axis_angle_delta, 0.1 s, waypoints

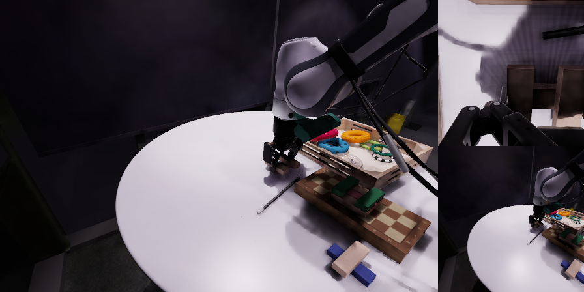R 643 160 9, 0 1 -100, -10 100 1, 75. Camera 257 557 387, 78 -38 -49, -46 -89 -4

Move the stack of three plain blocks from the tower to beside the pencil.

position: 0.0 -0.1 0.0; rotation: -0.57 0.63 -0.53 0.7; gripper: 8.8
